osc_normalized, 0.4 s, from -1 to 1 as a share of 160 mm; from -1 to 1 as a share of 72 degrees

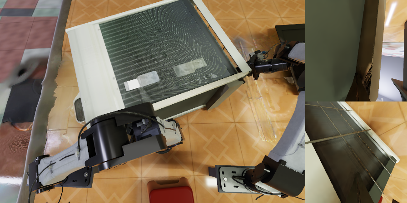R 482 -396 236, 28 69 -67, -40 -56 -73, 0. L 180 124 260, 40 77 -50, -91 38 -15, 0. Camera 54 0 887, 36 2 -93, 3 -100 -1

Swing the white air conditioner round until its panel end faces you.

[0.021, 0.014, -0.006, 0.008, 0.001, 0.010, 1.00, -0.005, -0.001, -0.002, -0.001, -0.001, -0.001, 1.00]
